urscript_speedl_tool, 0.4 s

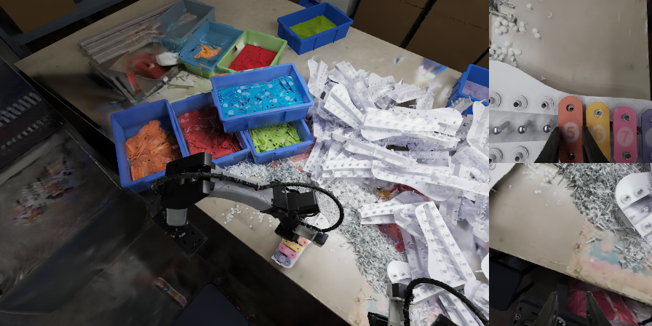R 329 677 -53, 10 92 38, 96 0 -27, 29. L 178 777 165, 39 87 -30, -59 -2 -81, 23. Camera 823, 0 87 50, 100 0 0

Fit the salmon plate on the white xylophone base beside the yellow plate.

speedl(in_tool([0.000, 0.000, 0.000, 0.00, 0.00, 0.00]), a=5) # right
rq_move(178) # right
speedl(in_tool([0.000, 0.000, 0.000, 0.00, 0.00, 0.00]), a=5) # left
rq_move(205) # left
